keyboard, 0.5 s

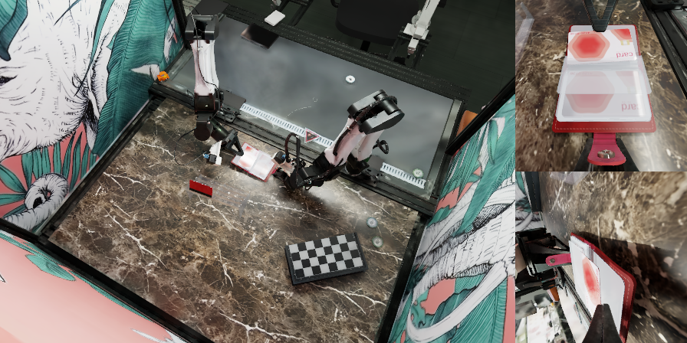R -71 1113 646, 70 58 -42, -50 82 29, 1. L 68 1135 572, -71 58 40, 49 0 87, 21. Camera 1150, 0 89 45, 100 1 0

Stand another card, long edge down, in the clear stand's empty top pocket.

R> a9 r69 s27 k15 q8 j16 x1 L> d1 w1 x6
